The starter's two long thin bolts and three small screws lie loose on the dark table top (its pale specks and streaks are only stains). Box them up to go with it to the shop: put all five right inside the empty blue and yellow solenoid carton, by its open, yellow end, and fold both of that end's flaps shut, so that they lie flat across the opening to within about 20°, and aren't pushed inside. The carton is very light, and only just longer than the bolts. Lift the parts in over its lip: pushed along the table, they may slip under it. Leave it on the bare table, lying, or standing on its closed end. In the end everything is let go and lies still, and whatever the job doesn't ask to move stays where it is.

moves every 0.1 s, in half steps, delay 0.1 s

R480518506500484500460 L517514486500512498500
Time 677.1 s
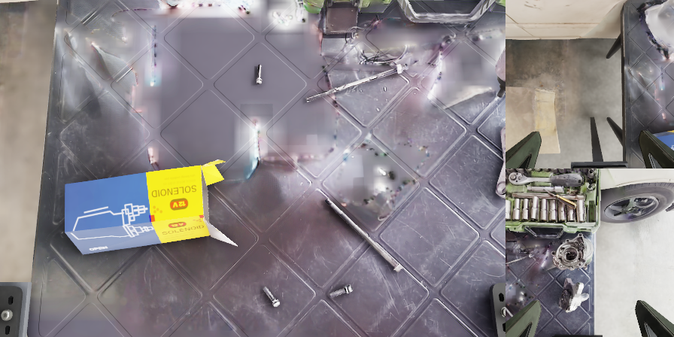C575 R610600321498590544600501503092 L394602320507588547600492500092

R461536510500466502460 L536528471499524494500
R443552511500452502460 L551532461501536492500
R430550508504444504477 L561524460507542489500
R424544507506440503489 L567522462509546487500
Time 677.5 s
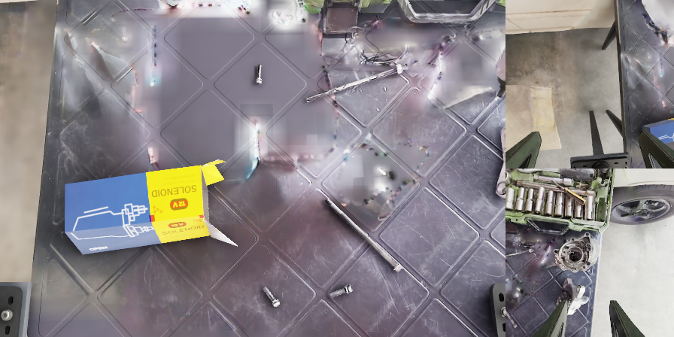C575 R605609324491591541598501519032 L398609314514590541599490489092

R424540505507440505500 L569526462509546487500
R424540505507438505500 L569528462509548487500
R424542505507438505500 L569528462509548485500
R424546507507438505500 L569526462509546485500
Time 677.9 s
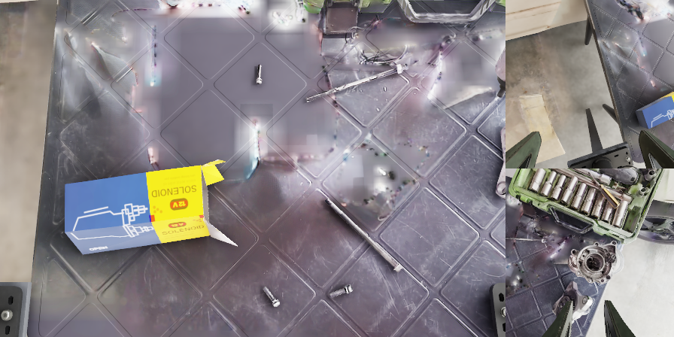C575 R595617326478590538588501547031 L407616307527589536594484468092

R424550509505438506500 L569526462509546485500
R424554509501438506500 L569526462509546485500
R424556507501438506500 L567526462509546485500
R426554507503438506500 L567528460507546483500
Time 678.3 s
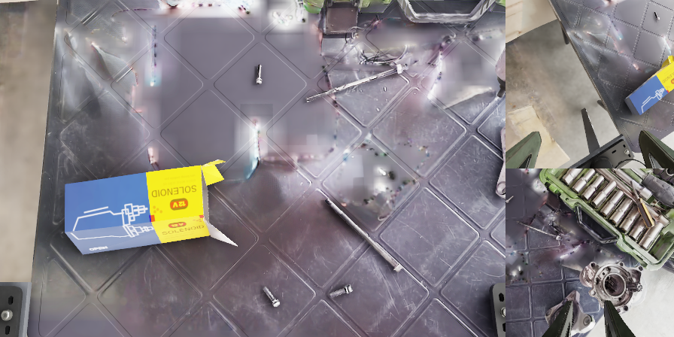C575 R585625329467589531571502570031 L416623300539587529584480449092

R426554507503438506500 L567528460507546483500
R426554507503438506500 L567526460507546483500
R426556505501440508500 L567526458507544483500
R426554503501440508500 L565528458507544483500
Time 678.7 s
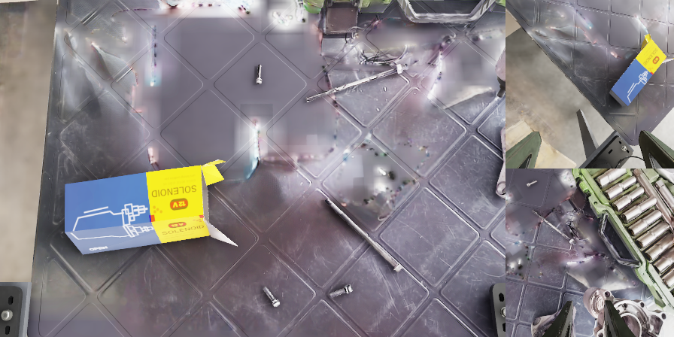C575 R575635332459589520548502588031 L425630293549585519569475432092

R426554503503440508500 L563530460504542482500
R428552504503438508500 L555534463504542482500
R430548506505438510500 L551536465502542482500
R433546510507440509500 L546540470502542482500
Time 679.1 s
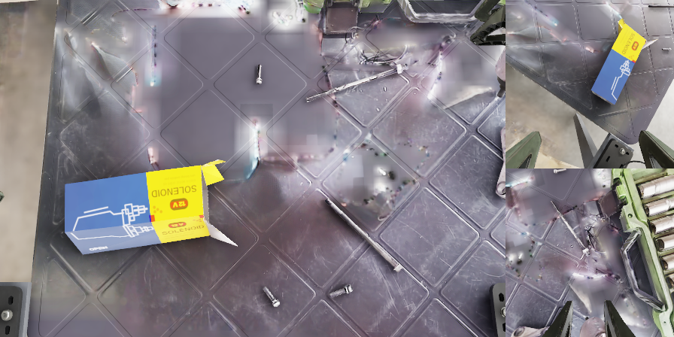C575 R566647332455589504520506598031 L432638287556583507552472419092

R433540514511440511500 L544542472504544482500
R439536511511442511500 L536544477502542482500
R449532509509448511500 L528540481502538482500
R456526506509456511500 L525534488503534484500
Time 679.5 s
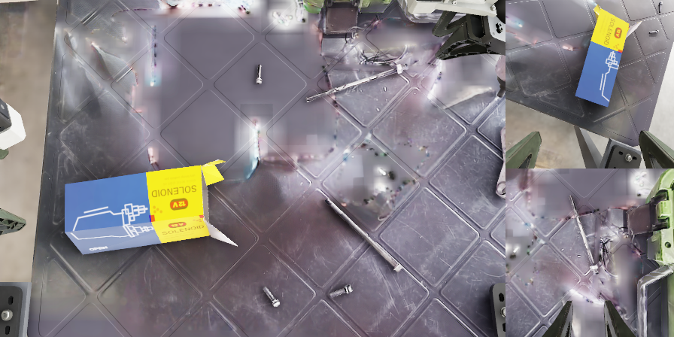C575 R558656333454588492493505600031 L436647284560580496534470411092

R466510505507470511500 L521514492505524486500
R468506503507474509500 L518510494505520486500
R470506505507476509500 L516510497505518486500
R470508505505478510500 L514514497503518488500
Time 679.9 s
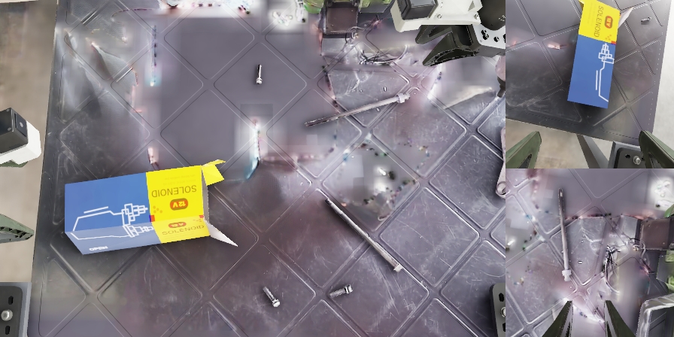C575 R556660333454588488479503598031 L437651283562578490523469408092

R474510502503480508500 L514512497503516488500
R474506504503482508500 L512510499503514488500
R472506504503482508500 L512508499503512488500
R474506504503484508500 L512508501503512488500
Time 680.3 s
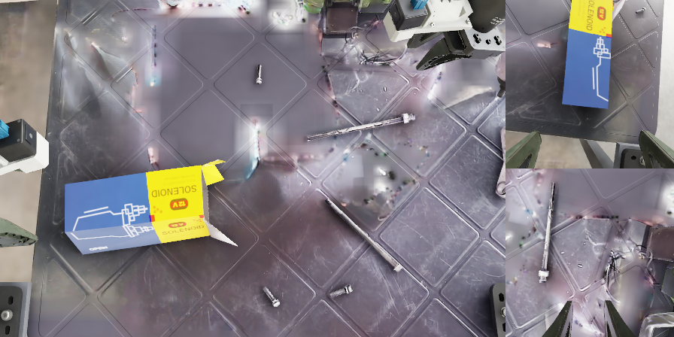C575 R554663333455588485471502596031 L438655282562577484516468407092

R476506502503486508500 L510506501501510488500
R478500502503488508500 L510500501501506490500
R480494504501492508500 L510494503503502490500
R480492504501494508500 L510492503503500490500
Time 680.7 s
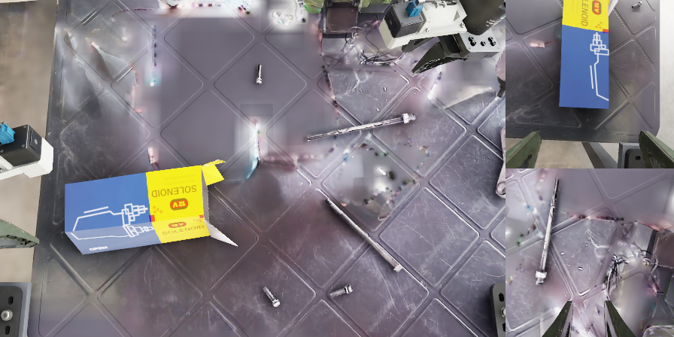C575 R553664333455588483467502594031 L438656282562577482512468406092

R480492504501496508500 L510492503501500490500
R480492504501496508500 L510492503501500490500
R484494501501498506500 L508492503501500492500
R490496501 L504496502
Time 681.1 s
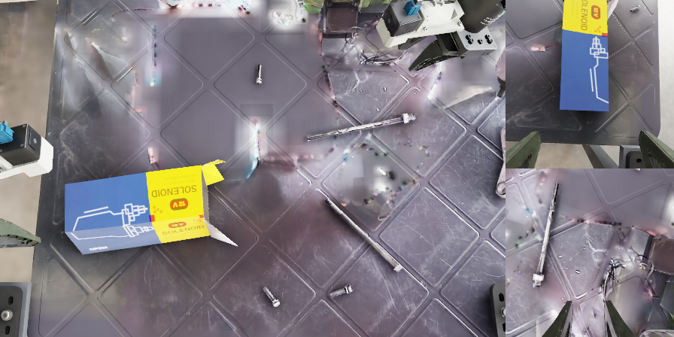C575 R552664333453587483465500594031 L439656282564575482511468406092

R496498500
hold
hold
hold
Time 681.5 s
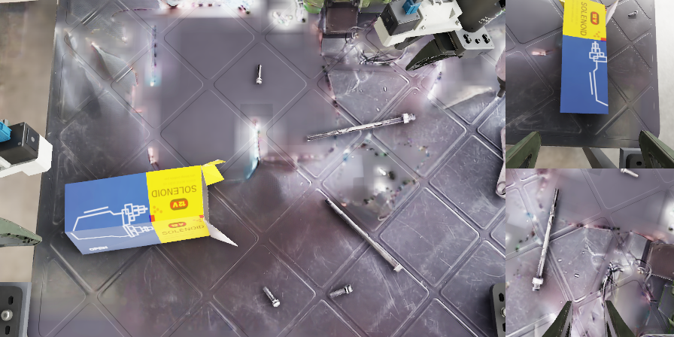C575 R551663333452586482465500594031 L439655282565574482511468406092

R504506472498508502500 L512518503
R505510443498516504500 L527536506
R508508433494516503500 L524534498494500503500
R508494427496520504500 L527538488488498503500
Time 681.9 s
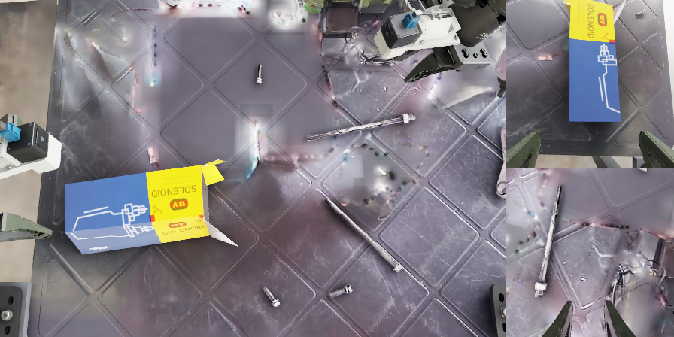C575 R552667327451585482468501595031 L442660284566574484509472404092

R508492427499524508500 L533542487490496503500
R508494431494522505500 L527536484488496505500
R506502449494518503500 L526536482486494505500
R503512468496514502500 L531542487490494505500
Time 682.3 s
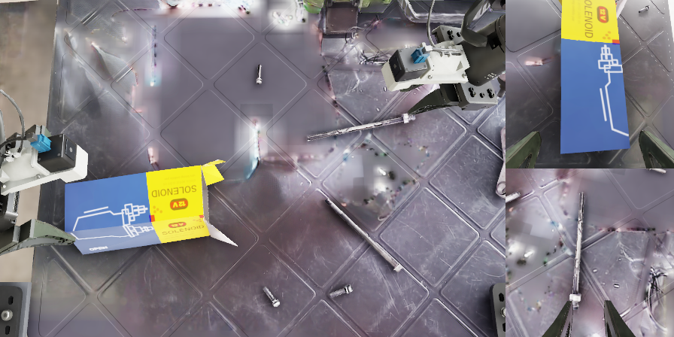C575 R552668319447584488477499597031 L447665284566573484507472404092

R505520471496510500500 L527542484491494507484
R506520477496506500500 L519538482487492509484
R505520484 L509522489491492509492
R505526486 L501514494493494509500
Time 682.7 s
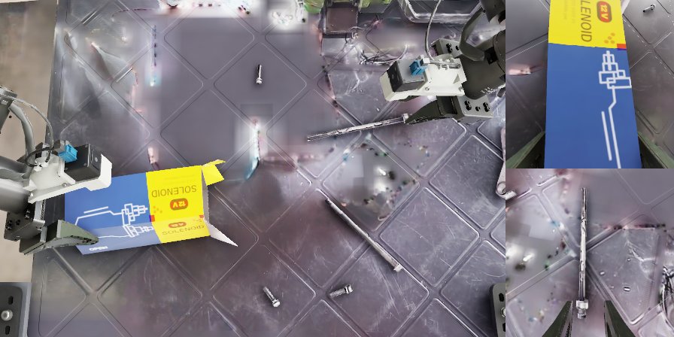C575 R552671317446584490479498598031 L452671282567572483508470405077

R506524481494504499500 L498508498495494508500
R508520479492504499500 L498508498497496508500
R508514479494504499500 L498506498499498506500
R506512481494504499500 L498506500499498506500
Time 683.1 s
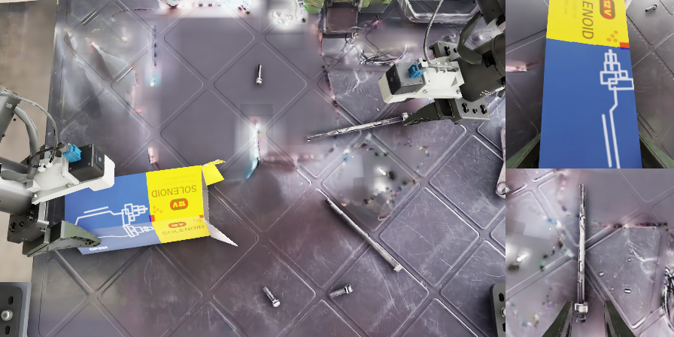C575 R552672318445583490479497598031 L452671282566573482509469405077

R506510481494504499500 L498506500
R506510481494504499500
R505506488
R503502494
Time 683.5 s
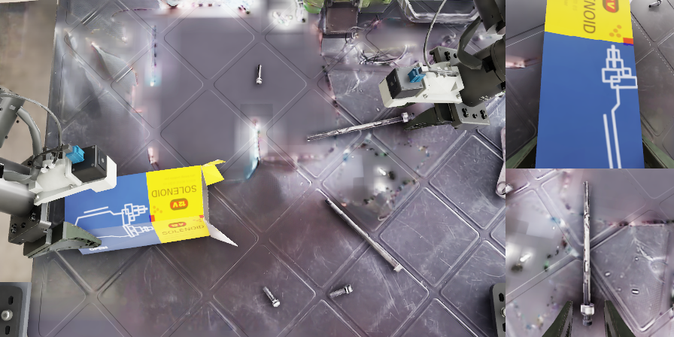C575 R552673316445583489480500598031 L451672282565574482511468406077

R505502493498502498469 L502498502500500500476
R506502495500502496469 L502498502500500500476
R506502495500500496490 L502498502500500500489
R508502497502500496490 L500498502502500500495
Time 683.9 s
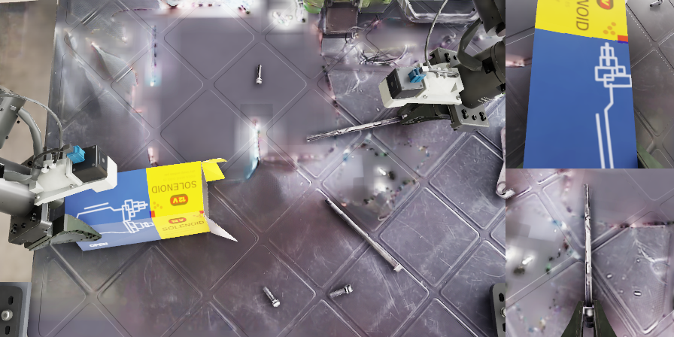C575 R552673315444582489481500598011 L451672282564574482511468406057

R506502499502500496490
R506502499
R506488501 L502492502502500500506
R504476504 L500486502
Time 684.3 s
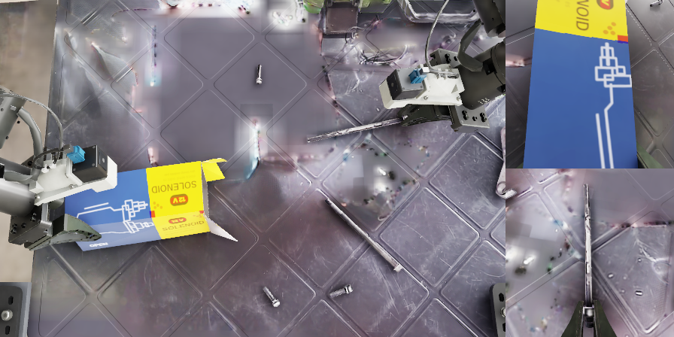C575 R552673315445583488481501598011 L451672281564574482511468406057

R503468506 L500482502
R497470514506500501490 L503482506
R494466521508500503490 L505480510
R490462523508500505490 L507478511
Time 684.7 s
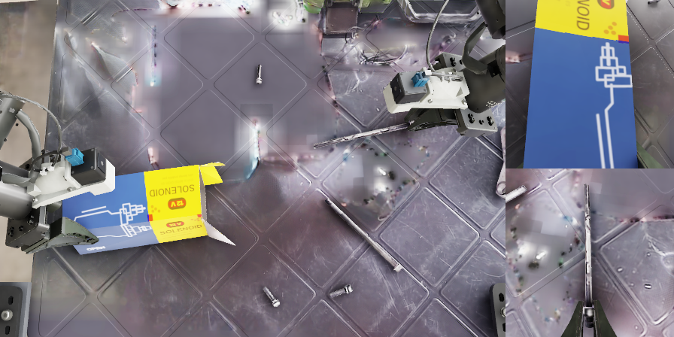C575 R554672313448584486481504598011 L450672280563575481512467406057

R488458525509498507490 L507476511504500496500
R485454529511498509490 L507474513506500495500
R483452532513498509490 L509474513506500495500
R483452530513498509490 L509474513505500493500
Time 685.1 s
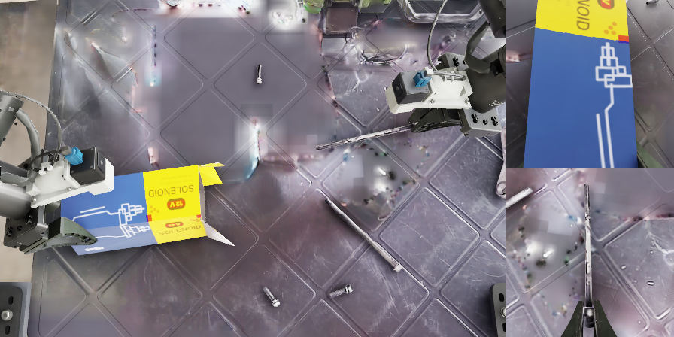C575 R555670312450585485481506598011 L450670280563575481512467407057

R483458530511498511490 L509478513506500495500
R482464528511498511490 L507480511506500495500
R482466526511498511490 L507480511506500495500
R482466526511498511490 L507480511506500495500
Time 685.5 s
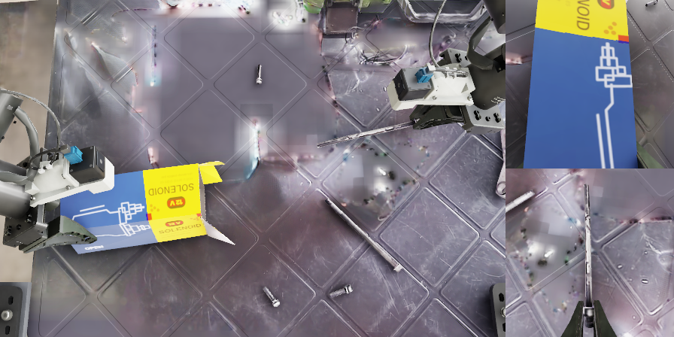C575 R555669312450585486481505598011 L450670280563575481512467406057

R482468526511498511490 L507482511504500496500
R482468526509498511490 L507486509504500496500
R484472522509498509490 L504492504
R489480511505500508490 L502496502
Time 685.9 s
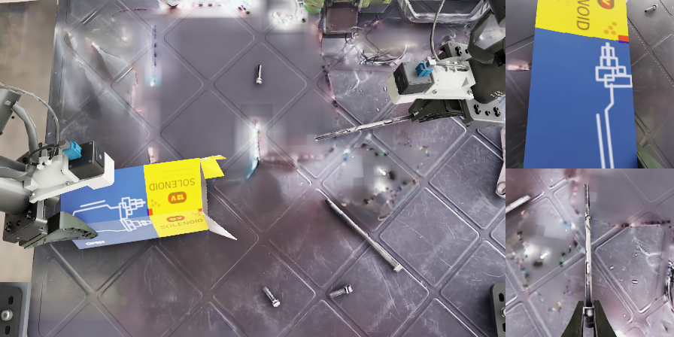C575 R554666315448585489481501598011 L451668282564575483511469406057

R494490505 L502496500
R496496502
hold
hold
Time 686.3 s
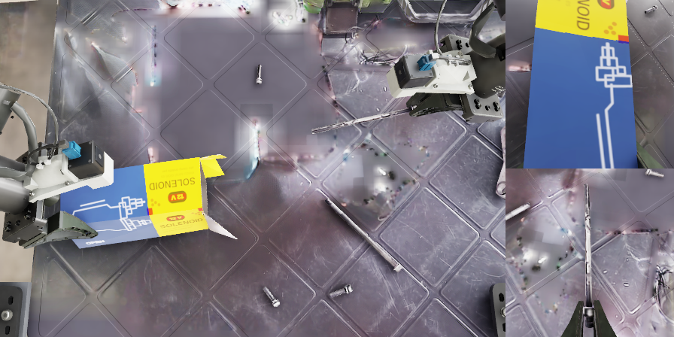C575 R553665316446583489481500598011 L451668282564575483511469406057

hold
hold
hold
hold
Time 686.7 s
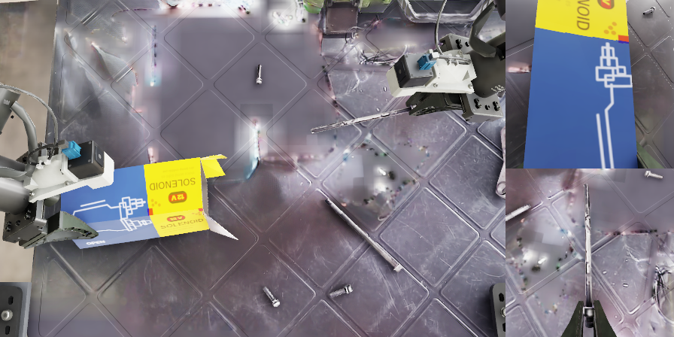C575 R553665316446583490481500598011 L451668282564574482511468406057

hold
R490478483500502498490 L502498502499502494500
R481456468502504498490 L504498504501504490500
R474436456504508496490 L506496503501506486500
R483456465502508496490 L504500504501506488500
R489466461497512492490 L504502502501506488500
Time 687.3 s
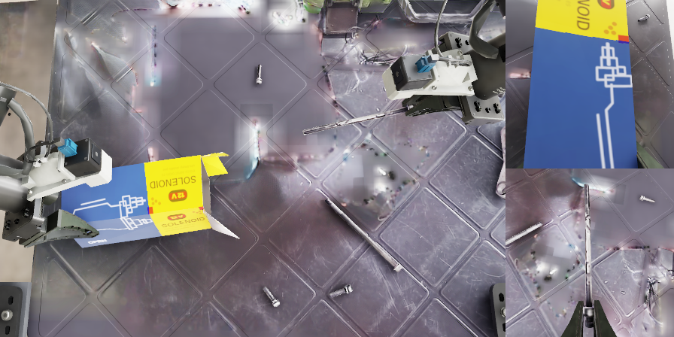C575 R548654311444583494481494598011 L452666282568571481508467406057

R490468453493514489490 L506502501501508486500
R483452445495514488490 L506504501501508484500
R491466463497514492490 L504506498499508488500
R487464471499514492490 L504506496501508486500
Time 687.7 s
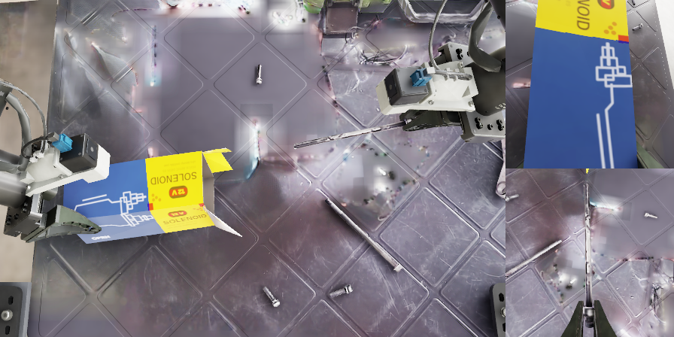C575 R545647303446584494483497599011 L454666283573566480504468405057

R483458469499516490490 L504504496501508486500
R475442462503514490490 L504506496499508484500
R482454479503514494490 L501510492497506488500
R480458482503518494490 L501508494499506486500
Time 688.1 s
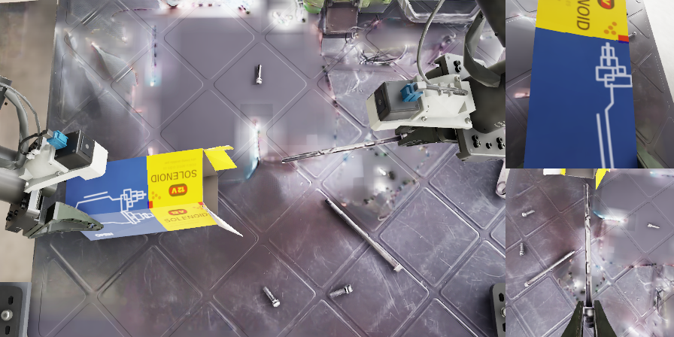C575 R541638297447585496486496599011 L455665284577561479499468405057

R478458474501518490490 L501508494499506484500
R469446465503518490490 L501510492497508484500
R478456484505518493490 L499512488497508488500
R475458486505520493490 L501508488499508486500
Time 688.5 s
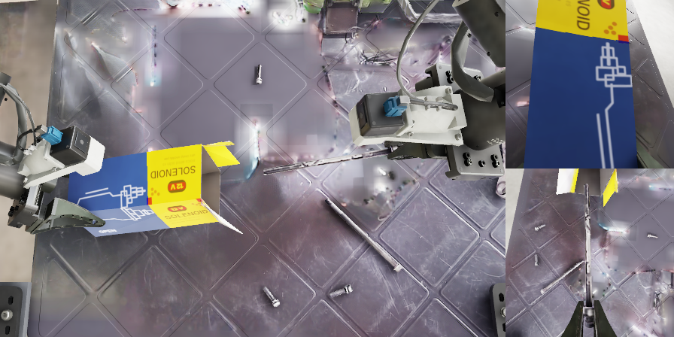C575 R535630291449586498489496599011 L456664284580555477494468405057

R470460481505522490490 L503506492501508484500
R460450475505522492490 L503508492498508482500
R473468490505522492490 L501510490497506486500
R474480498503524490490 L499508492499506486500
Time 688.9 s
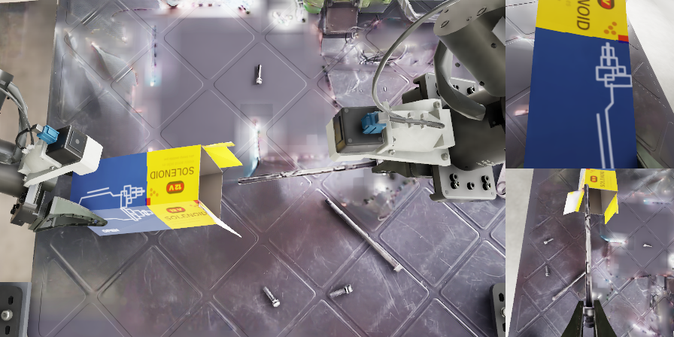C575 R529620285450586502493493600011 L457664285583549474489469406057

R474488498503522488490 L499506492499504488500
R470486497503520490490 L499508492499504488500
R476488498505518490490 L501508492499504490500
R480492502505518492490 L499510490497504492500
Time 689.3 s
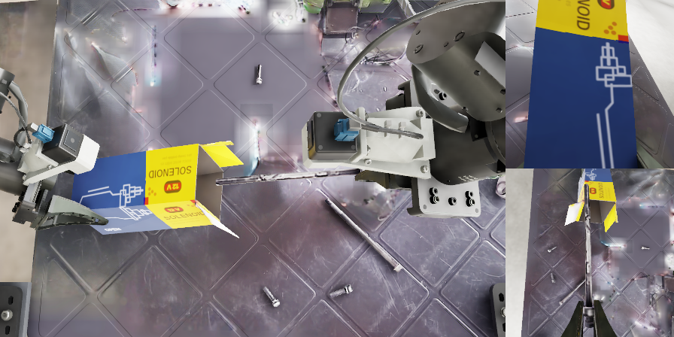C575 R525616282453588505498493600011 L458664285586544473486470406057

R482496506505516492490 L497510492497504492500
R485500507505514492490 L497508492497502494500
R487500507505512492490 L497508494499502494500
R491506509503510494490 L502506496499504486500
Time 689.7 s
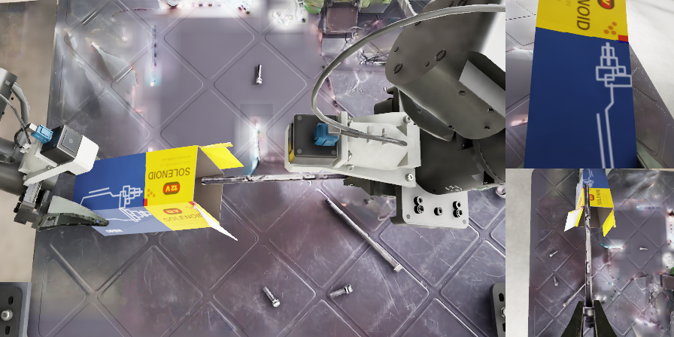C575 R522614280454589507501493600011 L458664285586542472484470406057

R495508510503508494490 L504506498500508478500
R497510512503508494490 L508502497500510474500
R497510512503506494490 L512496503503510470500
R497510512504506496490 L510492505506506475500
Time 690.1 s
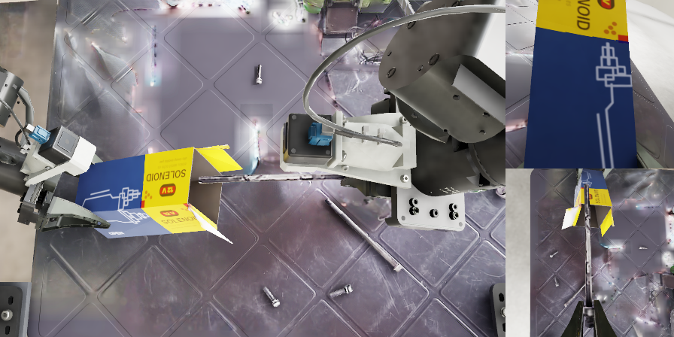C575 R522614280455589508503493600011 L460665285589532468477470407057

R497510510504506496490 L504492502505504484500
R497510508504506496490 L500494500501502492500
R497506506
R498504504
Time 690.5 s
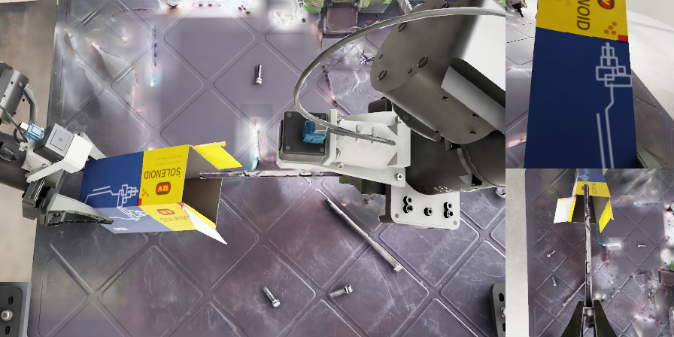C575 R522615281457590510505492600011 L461663285590527467474475407057

L498504498
L498504498
hold
hold
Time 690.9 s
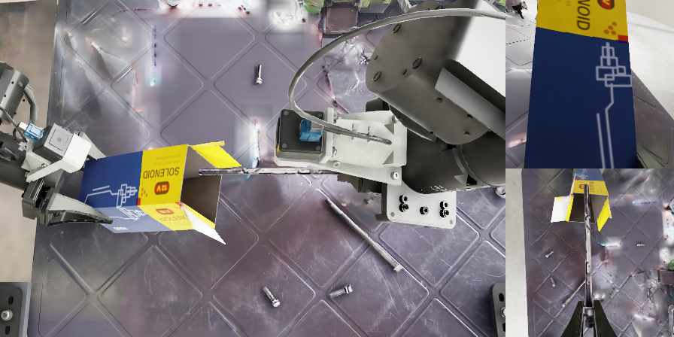C575 R522615282457590510505491599011 L460664285591526467473474407057

hold
hold
R506518499501500484490
R512536501499500468490
R507548505500502458490
